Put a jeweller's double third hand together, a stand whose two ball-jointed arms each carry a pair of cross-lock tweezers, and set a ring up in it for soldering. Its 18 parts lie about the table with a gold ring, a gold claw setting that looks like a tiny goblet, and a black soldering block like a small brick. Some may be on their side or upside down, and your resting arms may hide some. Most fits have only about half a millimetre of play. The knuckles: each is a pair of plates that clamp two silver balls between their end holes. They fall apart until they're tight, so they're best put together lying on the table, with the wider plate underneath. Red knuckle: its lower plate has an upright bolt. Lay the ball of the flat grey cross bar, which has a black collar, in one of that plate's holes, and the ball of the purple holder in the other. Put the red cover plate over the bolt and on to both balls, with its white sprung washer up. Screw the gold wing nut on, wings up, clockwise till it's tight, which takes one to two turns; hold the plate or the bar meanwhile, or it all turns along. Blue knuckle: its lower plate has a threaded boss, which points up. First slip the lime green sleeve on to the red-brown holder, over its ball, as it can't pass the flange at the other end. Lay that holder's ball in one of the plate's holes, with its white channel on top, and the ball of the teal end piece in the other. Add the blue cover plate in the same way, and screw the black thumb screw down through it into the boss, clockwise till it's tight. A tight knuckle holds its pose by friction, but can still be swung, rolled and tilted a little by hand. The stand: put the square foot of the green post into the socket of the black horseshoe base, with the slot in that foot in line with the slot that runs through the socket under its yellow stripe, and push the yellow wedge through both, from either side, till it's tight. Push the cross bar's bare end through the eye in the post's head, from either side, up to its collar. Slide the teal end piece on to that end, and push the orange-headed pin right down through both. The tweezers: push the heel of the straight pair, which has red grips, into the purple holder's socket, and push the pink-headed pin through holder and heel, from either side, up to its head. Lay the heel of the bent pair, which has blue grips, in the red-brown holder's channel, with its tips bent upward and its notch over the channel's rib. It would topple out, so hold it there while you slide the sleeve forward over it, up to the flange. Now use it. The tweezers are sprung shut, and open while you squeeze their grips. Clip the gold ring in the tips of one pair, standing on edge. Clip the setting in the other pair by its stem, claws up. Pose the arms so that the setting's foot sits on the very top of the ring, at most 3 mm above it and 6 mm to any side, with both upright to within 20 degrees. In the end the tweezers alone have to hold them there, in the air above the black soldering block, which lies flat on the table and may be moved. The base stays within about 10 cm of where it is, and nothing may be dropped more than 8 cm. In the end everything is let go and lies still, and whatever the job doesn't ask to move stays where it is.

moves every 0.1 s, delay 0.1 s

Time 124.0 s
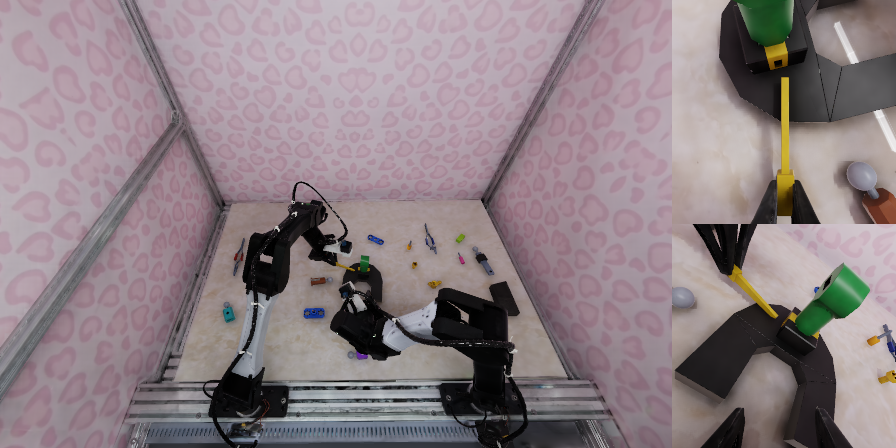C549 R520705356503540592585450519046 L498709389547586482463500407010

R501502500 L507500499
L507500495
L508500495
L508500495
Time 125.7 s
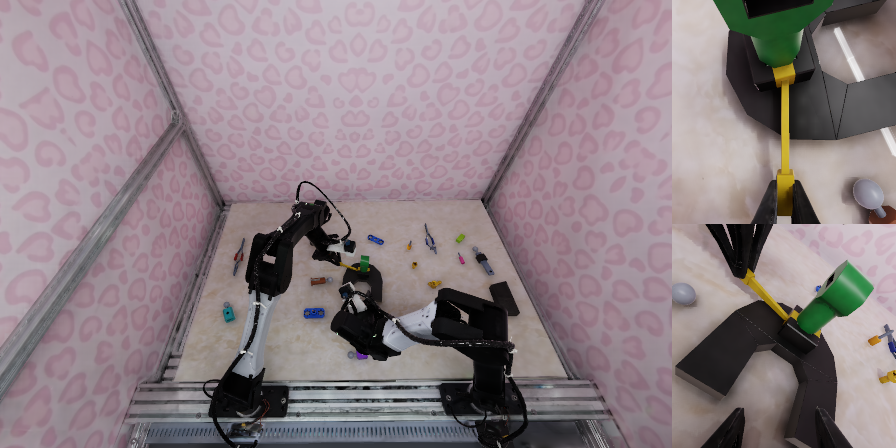C549 R520705356503541591584449520046 L501709388549585481463500407010

hold
L500499500500501499490
L501499500
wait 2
L502499500
L503499500
L503499500499501498490
L504499500
L504499500
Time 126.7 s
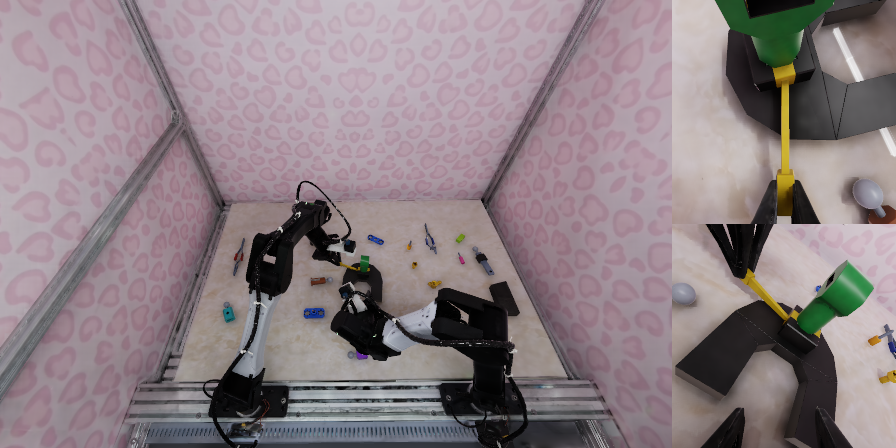C549 R520705356503541591584449520046 L501709388549585480463499407010

L504499500
L504499500
L504498500
L504499500
L503499500
L504499500
L503499500
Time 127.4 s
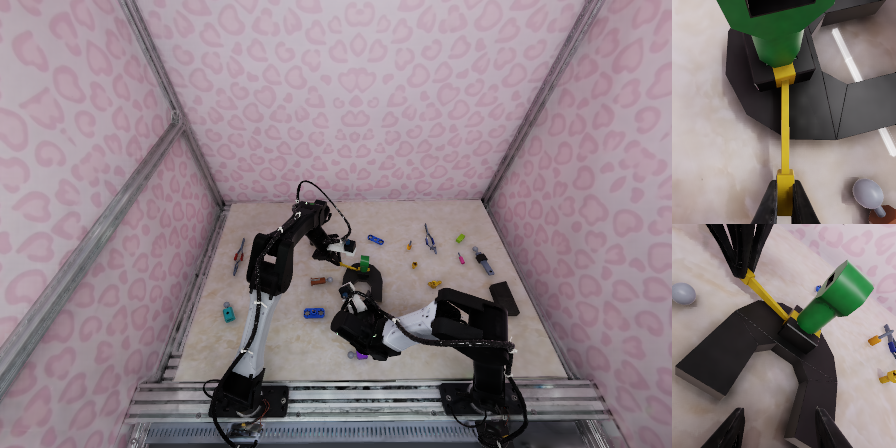C549 R520705356503541591584449520046 L501709388549585480463499407010

L503498500
L503498500
L503498500
L503498500
L503498500
L502499498500497499490
L501499497500494500490
L501499494500492500490
L501498494501490502490
L501497494501490503490
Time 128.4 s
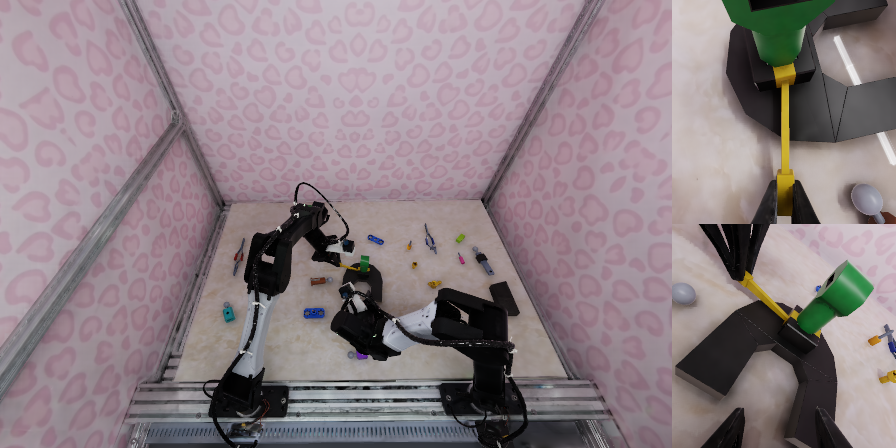C549 R520705356503541591584449520046 L501710388552583481467499406010

L501497494501489503490
L501497493501489503490
L501496493502489504490
L501495494502490504490
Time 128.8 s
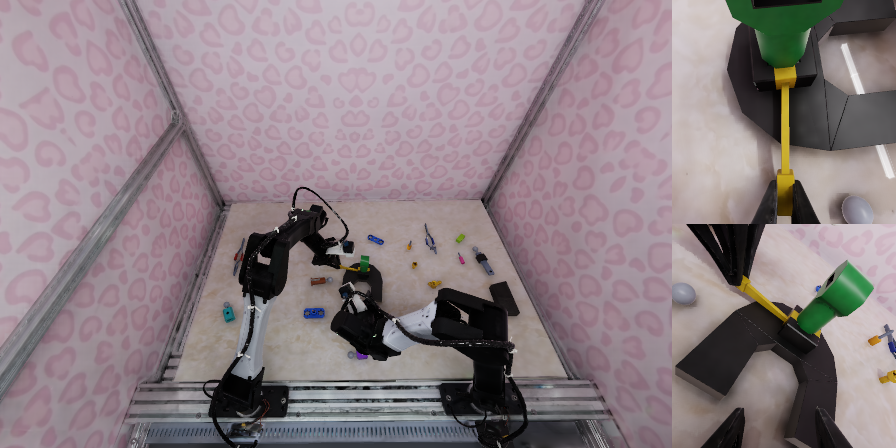C549 R520705356503541591584449520046 L501710386555582485477498403010

L500494494502490504490
L499494496502492505490
L496494497502494505490
L491495499502496506490
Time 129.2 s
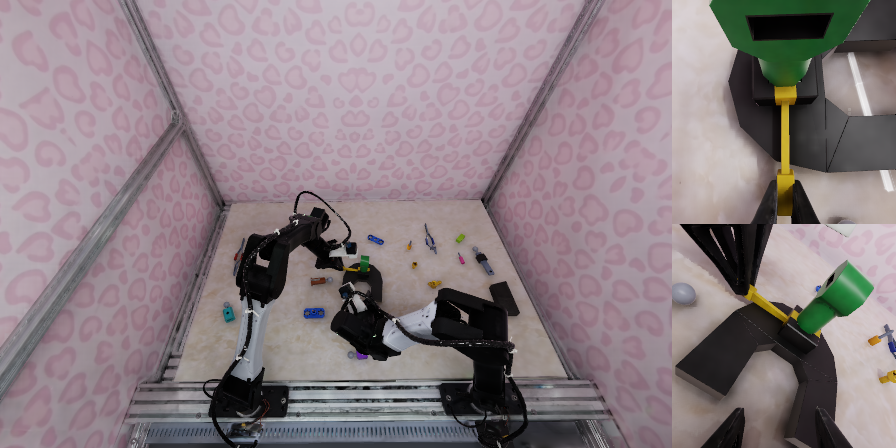C549 R520705356503541591584449520046 L505710384557581488483498402010

L485495499502496507490
L484495500502496507490
L483496500502496508490
L484496500502496508490
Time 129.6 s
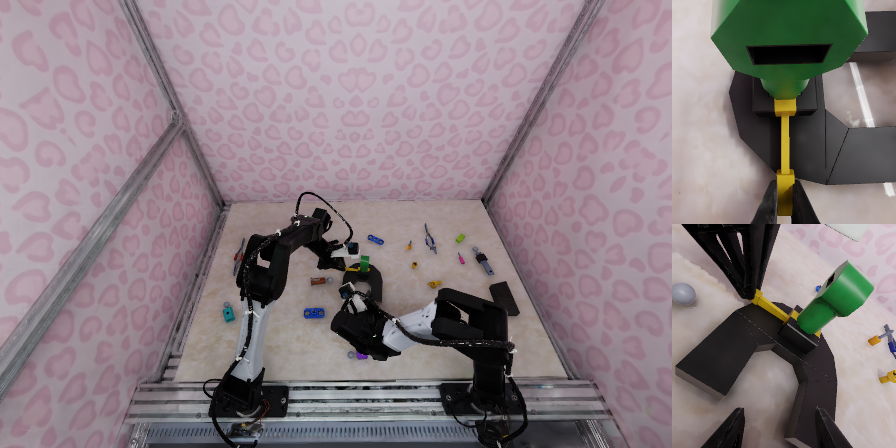C549 R520705356503541591584449520046 L506710384558581489484498401010

L485498500501497507490
L489499500500498505490
L493500499499499503490
L495500499
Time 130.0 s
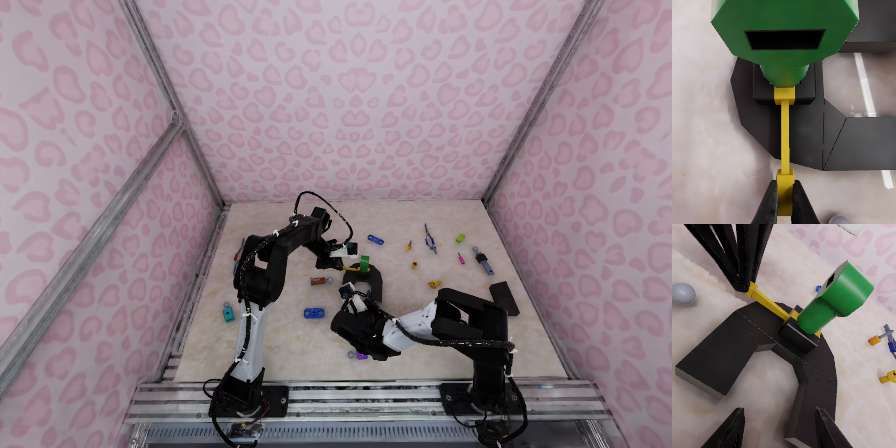C549 R520705356503541591584449520046 L504709384554584492486500401010

L496501499
L497501499
hold
hold
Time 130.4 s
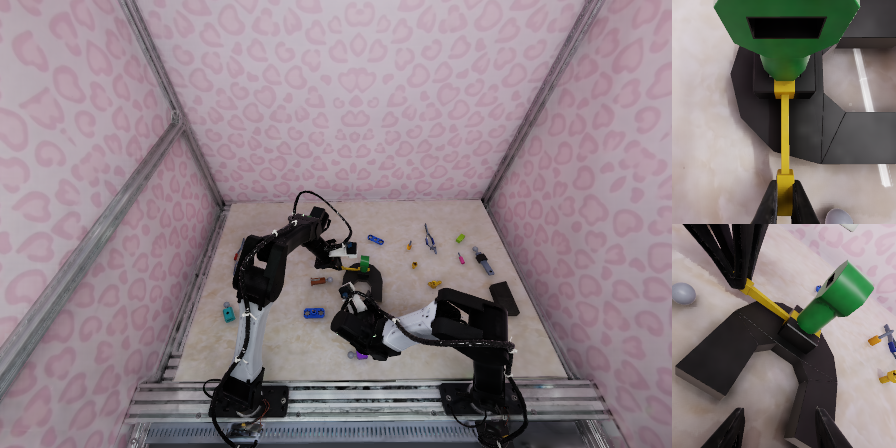C549 R520705356503541591584449520046 L502709384553584492487499401010

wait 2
L504501500500502501490
L508501500
L512501499500500501490
L515502498500498499490
